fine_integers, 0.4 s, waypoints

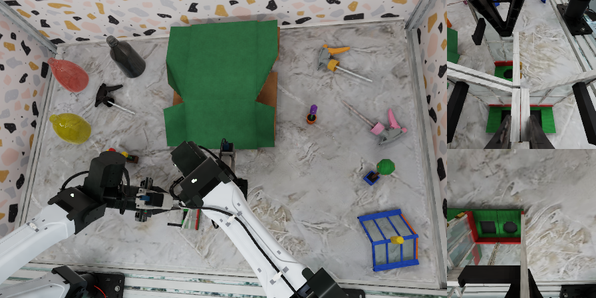R 230 -91 111, 1 0 -100, -3 -100 0, 5. L 216 43 100, -5 -83 -56, -100 8 -2, 18. Camera 146 -210 844, 27 18 -95, 4 -98 -17
23038,-9125,11112,-31398,507,-216,455,21606,4255,10005,15524,-16969,8527,1796

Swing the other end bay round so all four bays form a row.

22551,-8813,11194,-31377,-58,-49,0,21005,3997,10106,15274,-16744,8375,0
